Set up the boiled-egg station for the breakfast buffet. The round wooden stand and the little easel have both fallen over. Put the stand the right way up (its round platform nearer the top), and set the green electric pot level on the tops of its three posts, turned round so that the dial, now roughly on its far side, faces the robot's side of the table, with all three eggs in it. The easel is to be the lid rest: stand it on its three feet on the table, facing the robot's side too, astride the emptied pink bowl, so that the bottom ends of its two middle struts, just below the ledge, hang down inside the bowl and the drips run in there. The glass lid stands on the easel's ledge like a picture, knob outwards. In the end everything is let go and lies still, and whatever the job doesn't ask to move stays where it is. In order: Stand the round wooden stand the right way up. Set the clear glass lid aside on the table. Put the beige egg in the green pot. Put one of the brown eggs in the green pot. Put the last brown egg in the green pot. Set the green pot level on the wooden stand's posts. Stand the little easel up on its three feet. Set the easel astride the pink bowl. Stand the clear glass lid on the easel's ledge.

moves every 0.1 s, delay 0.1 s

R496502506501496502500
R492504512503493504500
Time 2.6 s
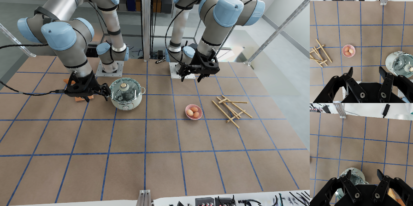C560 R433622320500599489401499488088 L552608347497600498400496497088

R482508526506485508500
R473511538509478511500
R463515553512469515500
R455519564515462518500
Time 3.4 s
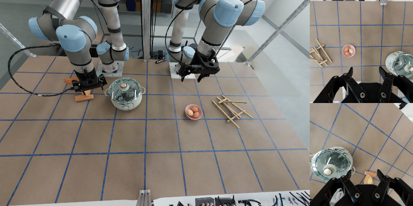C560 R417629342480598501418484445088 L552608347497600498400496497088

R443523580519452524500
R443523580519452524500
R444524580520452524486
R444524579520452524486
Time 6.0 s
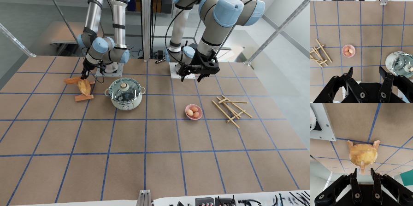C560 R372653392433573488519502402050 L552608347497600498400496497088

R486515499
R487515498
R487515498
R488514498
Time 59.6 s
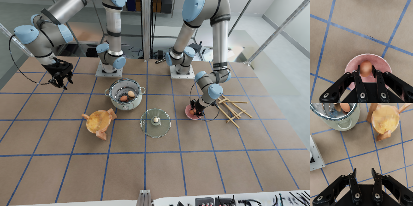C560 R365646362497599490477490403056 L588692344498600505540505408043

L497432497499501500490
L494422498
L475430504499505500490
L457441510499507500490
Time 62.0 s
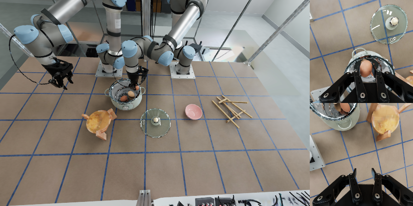C560 R365646362497599490477490403056 L469658375500600501475501403043

L427495522499511500490
L442496517499509500490
L462498512499506500490
L477499507500504500490
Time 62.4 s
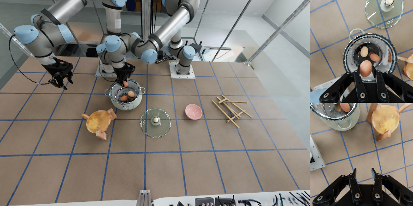C560 R365646362497599490477490403056 L450657380500600500466500406043

L487500504
L493500502
L496500501
L498500501
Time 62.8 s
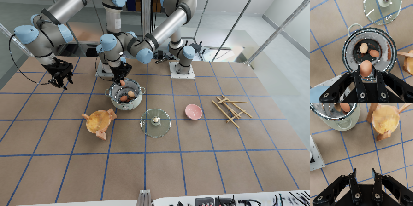C560 R365646362497599490477490403056 L446657381501600500463500407043

hold
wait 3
L500507500
L500513500
L500528500
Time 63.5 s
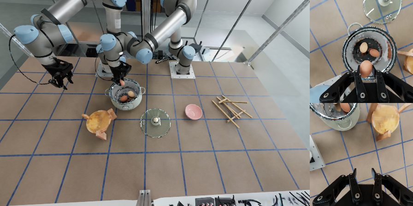C560 R365646362497599490477490403056 L445657381500600500463500407043

L500540500
L500550500
L500556500
L500552500
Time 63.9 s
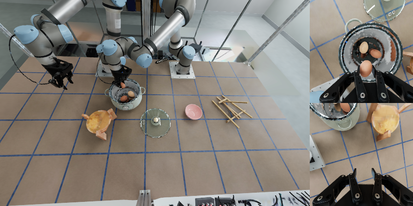C560 R365646362497599490477490403056 L445665381500600500463500407043

L500546500
L500537500
L501531500
L501525500
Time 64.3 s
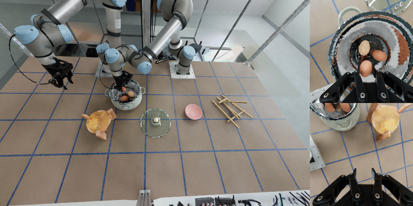C560 R365646362497599490477490403056 L445676381500600500463500407043

L501522500
L501516499
L501511499
L501506499500499500514
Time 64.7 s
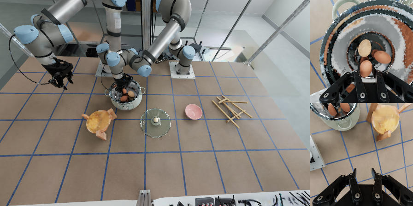C560 R365646362497599490477490403056 L445682381500600500463500407043

L501503499500499500512
L501502500500499500512
L501501500500500500512
L501501500500500500512
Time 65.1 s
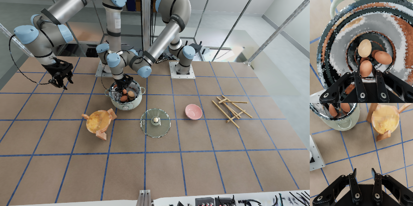C560 R365646362497599490477490403056 L445683381500600500463500407049

hold
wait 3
L500491500
L500483500
L500465500
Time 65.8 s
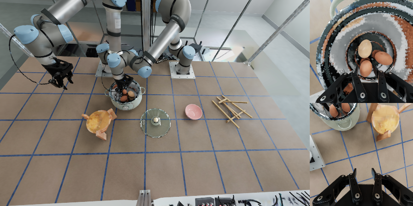C560 R365646362497599490477490403056 L445683381501600500463501407055

L499449499
L499433498
L499422497
R508501504 L498427484500498499500
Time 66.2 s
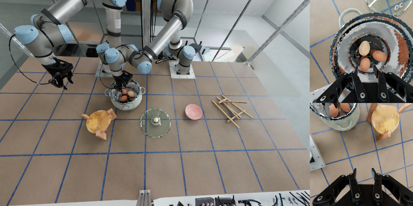C560 R365646362497599490477490403056 L445673381501600500463501407055

R516501507 L498436471501496498500
R533503515 L497455447503493496500
R548505521 L497472428504491495500
R566507530 L497486416505489494500
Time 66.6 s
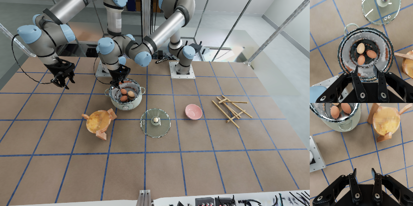C560 R368646363497599490477490403056 L444657375502600501466502406055

R581508536 L497495411506489493500
R591510541 L498506421505490494500
R598510544 L499516434504492495500
R601511546 L501523455503494496500
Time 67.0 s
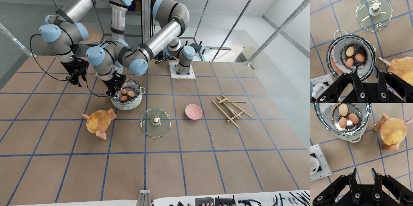C560 R387648371497599490477490403056 L443655355507600506474508404055

R603511547500499500500 L502527473502496498500
R603511548 L502521486
R603511548 L501515493
R603511548 L500508497
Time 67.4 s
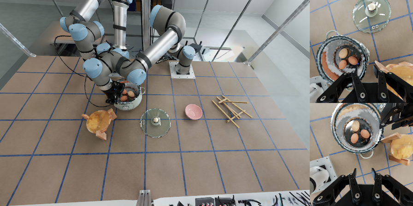C560 R412650382497599490477490403056 L444661346509599509478510403055

R603511548 L500505499
R601510547 L500503499
R598510545
R584517539
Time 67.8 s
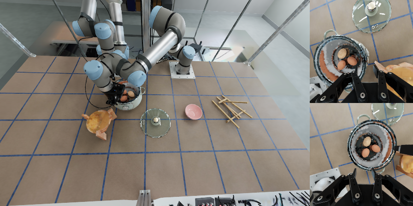C560 R436653393497599490478490403056 L444662346509599509479511403055

R570522531
R548526520
R530529512
R516524507
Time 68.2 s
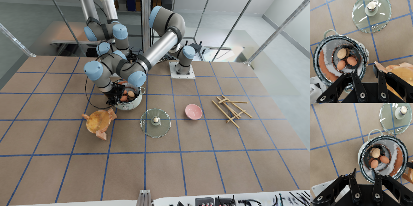C560 R454657401497599490478490403056 L444663346509599509479511403055

R508517503
R503510502
R501505501
R500503501
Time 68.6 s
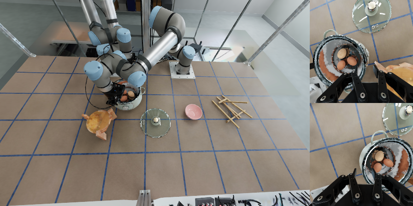C560 R457662402497599490478490403056 L444663346509599509479511403055

R500501500
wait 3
R500507500 L500506501
R501514499499501499500 L500513502499501500500
R501518499 L500518503
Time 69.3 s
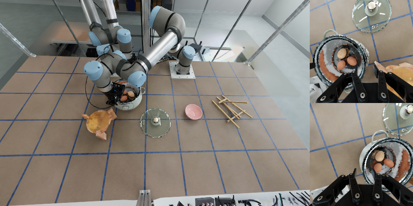C560 R457663402497599490478490403056 L444663346509599509479511403055

R501521498 L500521503
R500521498 L501521503
R500520498 L501521503
R500520498 L501521503
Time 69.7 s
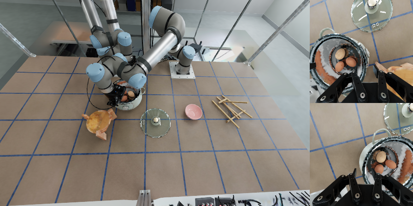C560 R457667401497599489477489403056 L444667346509599508478510403055

R500519498 L502522503
R500518498 L502520502
R499517498 L502519502
R499512499 L501514502
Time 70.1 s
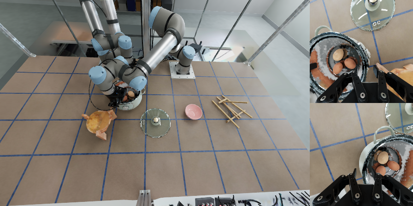C560 R457672401497599489477489403056 L444672347509599508478510403055

R499508499 L501510501
R500504500501500500460 L501506501501501499460
R500501500501500500460 L501503501501501499460
R500500500500500500460 L500502500500501499460
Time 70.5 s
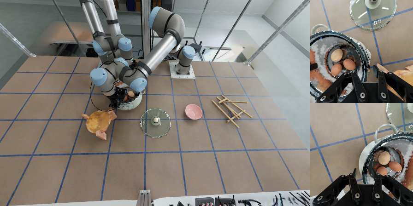C560 R457674401497599490477489403056 L444674347509599508478510403055

L500500500
R500499499500500500460 L499499500500500500460
R500499499500500500471 L499499500500500500469
R500499499500500500477 L499499501500500500470
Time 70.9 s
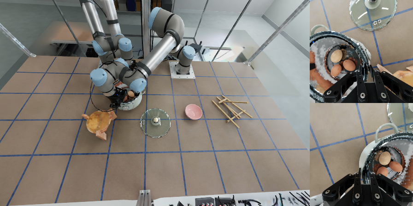C560 R457675401497599490477490403024 L445675347510599508477510403030

R500499499500500500477 L499499501500500500470
R500499499500500500477 L500499501
hold
hold
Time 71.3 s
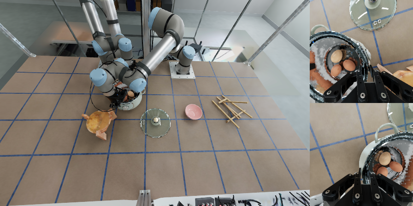C560 R457675401497600490477490403024 L445675347510599508477510403030

hold
R499493499499499500490 L502492500500498500490
R497487500499497500490 L503486500500496500490
R493474500499492500490 L508473499500491501490
R489462500499487500490 L512461497500487501490
R480454499499479500490 L520453497500479501490
R473448499499472500490 L526447496500472501490
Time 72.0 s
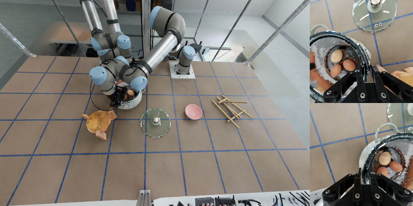C560 R455670401498599490483490402024 L446670346509599509483510402030

R467447496499467500490 L531446498500466500490
R463447494499463500490 L535447500500462500490
R461449491500461500490 L536449503501460500490
R461450487500459500490 L537450506501459501490
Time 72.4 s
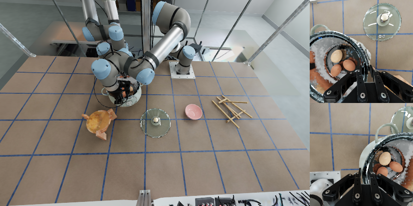C560 R448657401500599490509490401024 L453657345507599510509510401030

R461452483499459500490 L536452509501458501490
R462453480499458499490 L535453512500458501490
R463455476499458499490 L532454515500458501490
R464456473499458499490 L530456518500458501490
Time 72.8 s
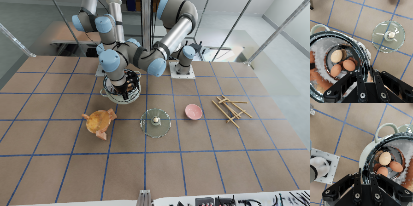C560 R438646397503600491542490410024 L462646347503599512542510410030

R465459468499458499490 L527459519500458501490
R466462463499458499490 L523462519500458501490
R466467455500458499490 L518468517501458501490
R465472448500458499490 L513472514501458501490
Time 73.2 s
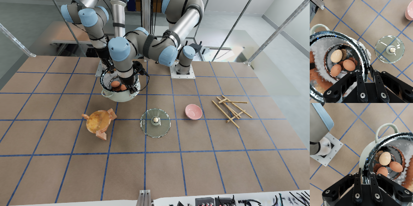C560 R429636390507600493570490430024 L469636351498599512571510430030

R465480439500458499490 L506480510501458501490
R465486433499458499490 L500486506500458501490
R465492426499458499490 L493491502500458501490
R466497421499458499490 L488495500500458501490
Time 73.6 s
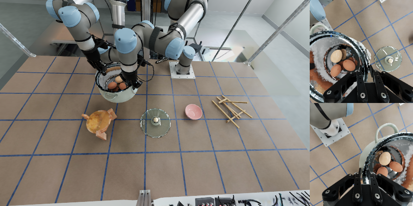C560 R420631376509600496590490458024 L471631353494599511591510459030

R469499418499458499490 L483498498500458501490
R471501416500459499490 L479499497500458501490
R475502416500459499490 L474500497500458501490
R477503415500459500490 L471501497500458501490
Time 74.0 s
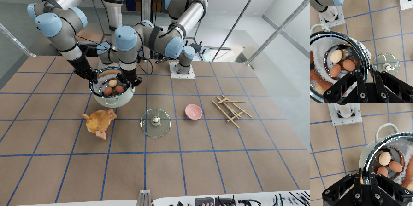C560 R412630357510599499599490492024 L468631352491599508599510493030

R481503416500458500490 L467501496500458501490
R484504417500458500490 L464501495500458501490
R488504418500458500490 L460501493500458500490
R491504419500458500490 L457501492500458500490
